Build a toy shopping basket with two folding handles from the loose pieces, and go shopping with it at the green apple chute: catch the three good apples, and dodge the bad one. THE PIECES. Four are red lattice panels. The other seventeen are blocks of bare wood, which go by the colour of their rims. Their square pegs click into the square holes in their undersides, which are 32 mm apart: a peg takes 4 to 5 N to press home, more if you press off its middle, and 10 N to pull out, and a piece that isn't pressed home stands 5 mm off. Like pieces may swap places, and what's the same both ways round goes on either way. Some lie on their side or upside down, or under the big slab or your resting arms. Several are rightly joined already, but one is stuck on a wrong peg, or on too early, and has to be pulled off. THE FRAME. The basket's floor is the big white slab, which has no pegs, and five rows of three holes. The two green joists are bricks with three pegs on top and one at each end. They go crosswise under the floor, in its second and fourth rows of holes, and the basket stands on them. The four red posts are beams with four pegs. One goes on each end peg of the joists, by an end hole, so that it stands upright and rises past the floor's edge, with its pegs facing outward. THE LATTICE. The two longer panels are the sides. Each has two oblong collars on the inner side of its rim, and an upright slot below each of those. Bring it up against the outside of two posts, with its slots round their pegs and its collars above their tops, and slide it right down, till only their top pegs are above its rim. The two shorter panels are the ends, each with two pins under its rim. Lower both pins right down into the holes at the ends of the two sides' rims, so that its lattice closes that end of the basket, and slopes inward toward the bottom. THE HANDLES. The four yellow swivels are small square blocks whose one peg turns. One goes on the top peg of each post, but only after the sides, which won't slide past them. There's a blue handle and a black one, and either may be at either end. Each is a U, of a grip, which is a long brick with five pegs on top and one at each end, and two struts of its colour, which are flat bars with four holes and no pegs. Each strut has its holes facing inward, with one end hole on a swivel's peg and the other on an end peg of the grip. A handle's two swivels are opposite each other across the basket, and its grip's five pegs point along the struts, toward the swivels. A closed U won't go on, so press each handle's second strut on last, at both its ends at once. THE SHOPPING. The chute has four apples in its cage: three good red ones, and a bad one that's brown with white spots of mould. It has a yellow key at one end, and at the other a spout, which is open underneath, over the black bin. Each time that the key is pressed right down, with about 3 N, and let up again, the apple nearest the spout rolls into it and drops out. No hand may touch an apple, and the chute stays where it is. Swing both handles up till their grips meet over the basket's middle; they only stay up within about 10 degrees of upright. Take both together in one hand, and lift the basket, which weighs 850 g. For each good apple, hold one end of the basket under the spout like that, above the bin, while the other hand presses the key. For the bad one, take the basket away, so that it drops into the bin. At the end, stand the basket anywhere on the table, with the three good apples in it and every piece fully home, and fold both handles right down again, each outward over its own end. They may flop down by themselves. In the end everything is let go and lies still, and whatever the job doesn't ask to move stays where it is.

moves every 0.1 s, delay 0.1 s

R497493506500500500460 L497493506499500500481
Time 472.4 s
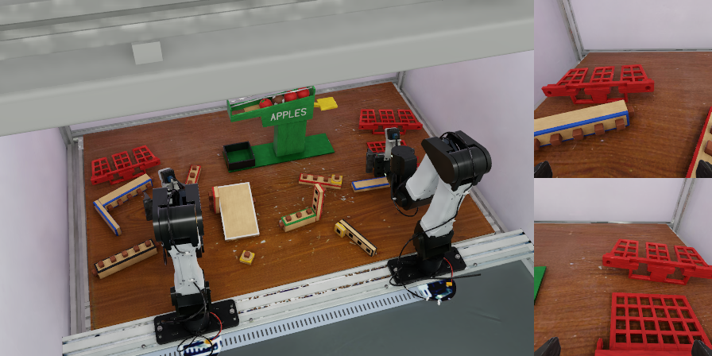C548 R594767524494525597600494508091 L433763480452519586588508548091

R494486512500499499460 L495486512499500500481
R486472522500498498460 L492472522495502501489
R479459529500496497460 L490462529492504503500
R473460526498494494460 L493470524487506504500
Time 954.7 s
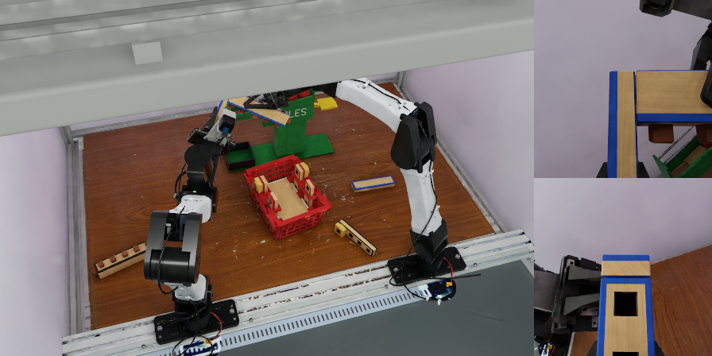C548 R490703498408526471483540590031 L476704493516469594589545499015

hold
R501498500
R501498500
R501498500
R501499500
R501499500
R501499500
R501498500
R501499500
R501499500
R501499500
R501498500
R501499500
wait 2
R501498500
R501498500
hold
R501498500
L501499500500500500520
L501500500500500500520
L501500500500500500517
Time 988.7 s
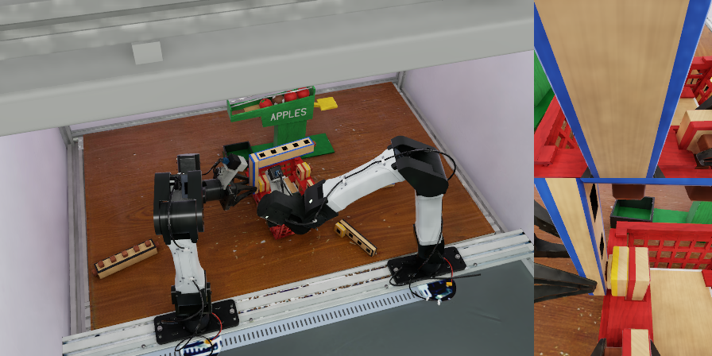C548 R508763471464551578591501541026 L496759480588527540541501409031

R477494482494491508490 L510493496502505500500
R476494481493491509490 L509493496502505500500
R474493479493490509490 L509493496503505499500
R472492478492489510490 L509493496503506498500
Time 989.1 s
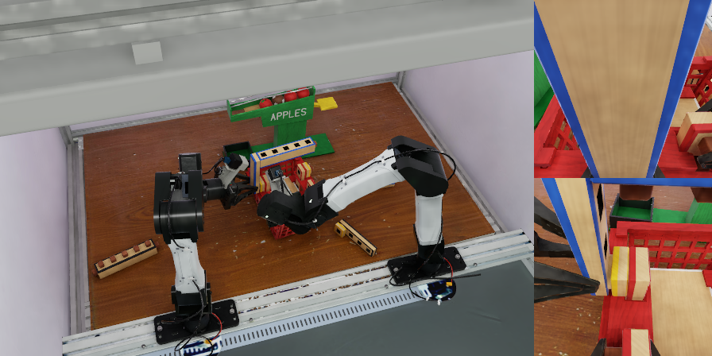C548 R508763471464551578591501541026 L497759480588527539541500409031

R470492476492489511490 L509493496503507498500
R467491474491488512490 L508494496503507497500
R468491474491488512490 L508494496504505495500
R468491474491488512490 L508494495504503494500
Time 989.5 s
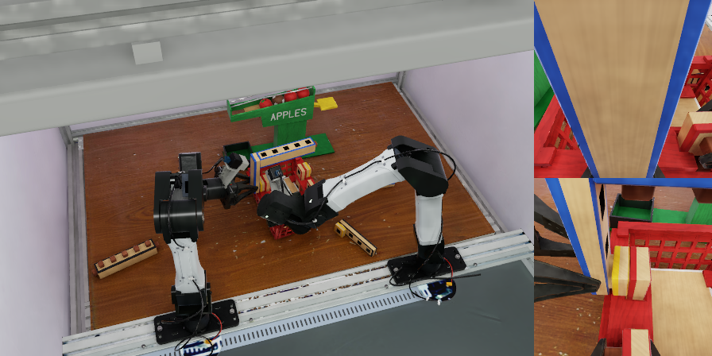C548 R508763471464551578591501541026 L497759481588527539540500408031

R468491474491488512490 L509493494504502496500
R468491474491488512490 L509492494503501498500
R468491474491488512490 L509493494503503499500
R468491474491488512490 L508493494503505500500
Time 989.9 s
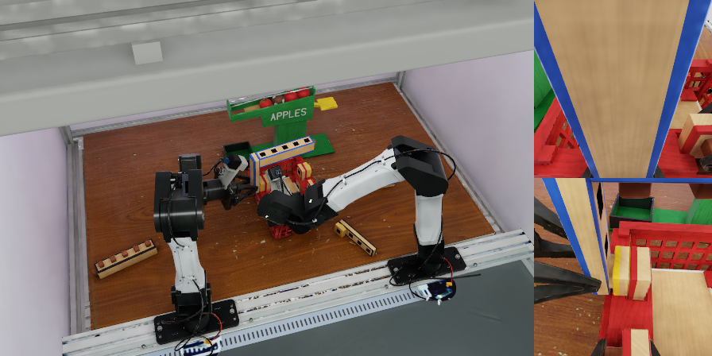C548 R508763471464551578591501541026 L497759481588525540542499409031

R468491474491488512490 L508493494503506500500
R468491474491488512490 L509493494503505500500
R468491474491488512490 L509493494503505499500
R468491474491488512490 L509493494503505499500
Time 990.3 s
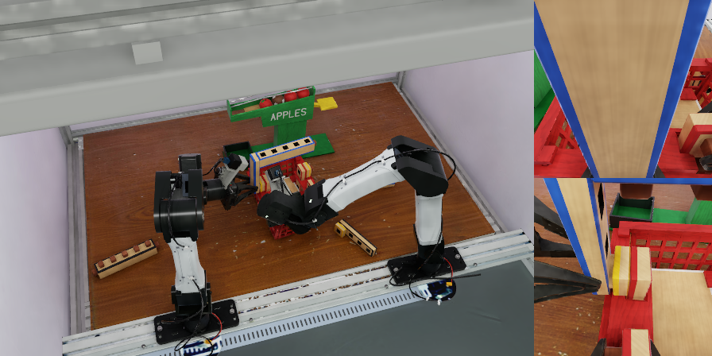C548 R508763471464551578591501541026 L497759481588526540541500409031

R468491474491488512490 L508493494503505499500
R468491474491488512490 L508493494503505499500
R468491474491488512490 L509492494503505499500
R468491474491488512490 L509493494503505499500
R476493481493491509490 L505496498501502499490
R484495488495494506490 L501500501500500500490
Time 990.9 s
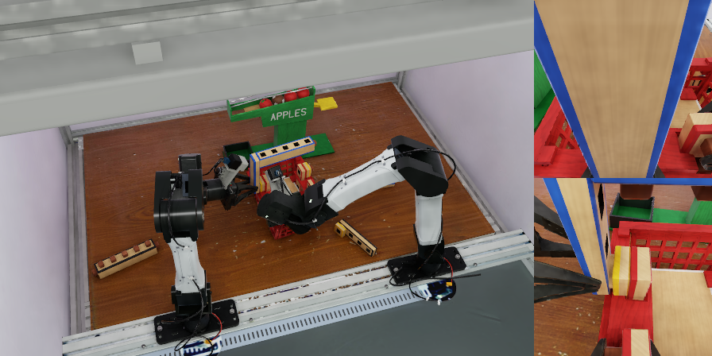C548 R508763471464551578591501541026 L497759481588526540541500409031

R492498494497497503490
R500500500499500500490
hold
R498500498
R497500497499498501530
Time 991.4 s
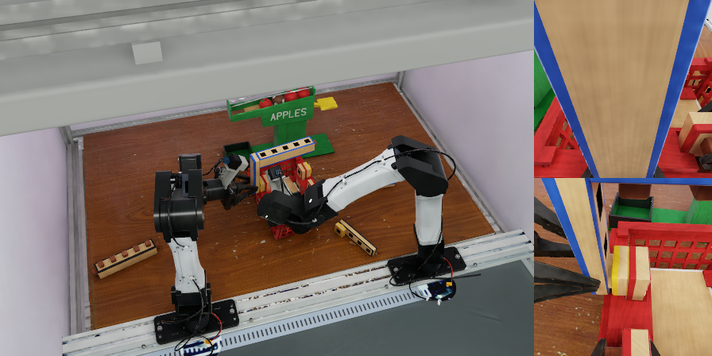C548 R509763471465552578591500541026 L497759481588526540541500409031

R497500497499498501530
R497500497499498501525
R497500497
R497500497
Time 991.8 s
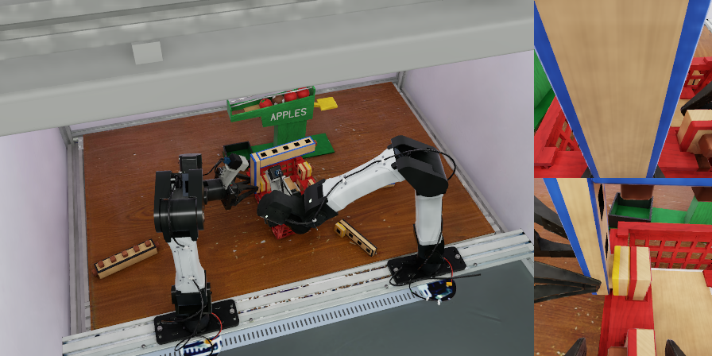C548 R509763471465552578591500541055 L497759481588526540541500409031

R497500497
R497500497
R497500497
R501495490
R505490482
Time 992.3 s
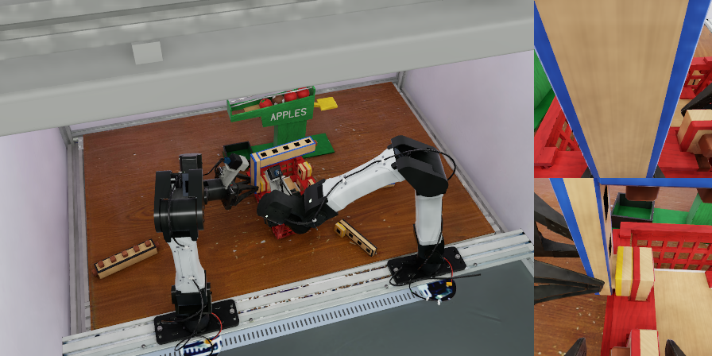C548 R508763471464552578591500542055 L497759481588526540541500409031

R510480475
R512469468
R511466476500502504500
R505459489501504505516
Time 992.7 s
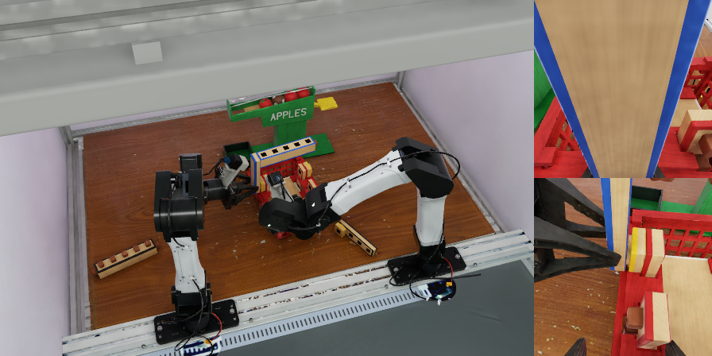C548 R509760463462554575589500545055 L497759481588526540541500409031

R501457500502504504516
R495452503503504503509
R499463504503503502500
R502463508503503500500
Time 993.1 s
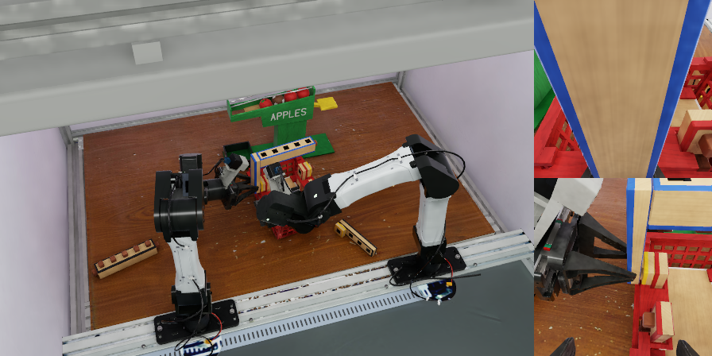C548 R506748460459552575589505545071 L497759481588526540541500409031

R504464512504502497500
R501454515504501497500
R502463514504501497500
R507468518504501493500
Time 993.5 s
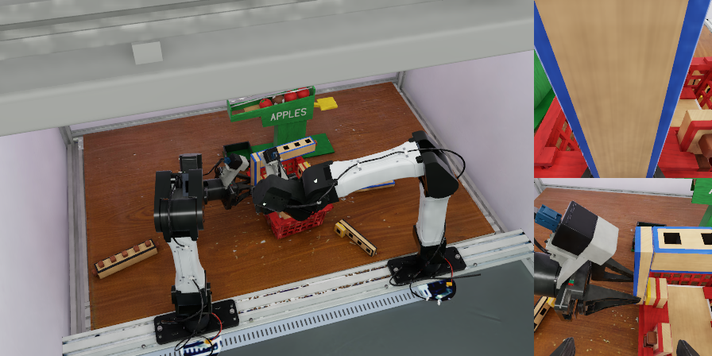C548 R503736462459550576589506544071 L497759481588526540541500409031

R510470522504500488500
R510464528504499487500
R508475521503499489500
R511486522503497485500
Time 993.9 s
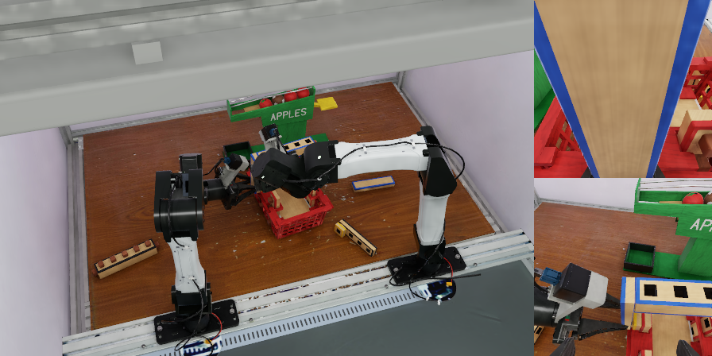C548 R504724469461549578590501543071 L497759481588526540541500409031

R513491524503495480500
R513485530502495479500
R516483536502495478500
R518488536502494476500
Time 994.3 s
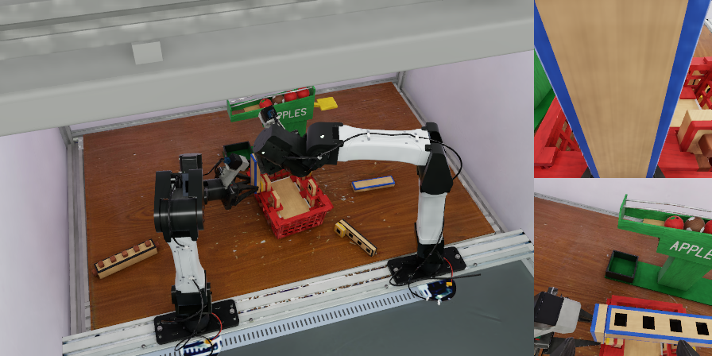C548 R507717478467551579588488545071 L497759481588526540541500409031

R518497529501493477500
R519502529500492475500
R520503530499491475500
R517502525499492479500
